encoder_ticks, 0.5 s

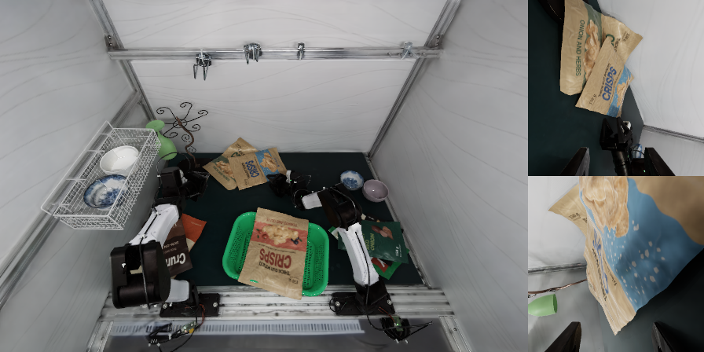R joints 24 142 82 43 -23 83, 541 10 33, 64 71 -28, -18 -21 -96, 54. L joints 7 81 52 -3 28 -65, 416 282 203, 81 -36 -46, 35 -33 88, 42. Camera -132 50 885, 64 -1 -77, -1 -100 0
2320,3665,2984,2532,1788,2991,54,2125,2966,2638,2015,2362,1306,42

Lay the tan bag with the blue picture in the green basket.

2344,3733,3138,2432,1876,3025,55,2125,2966,2638,2015,2361,1306,41
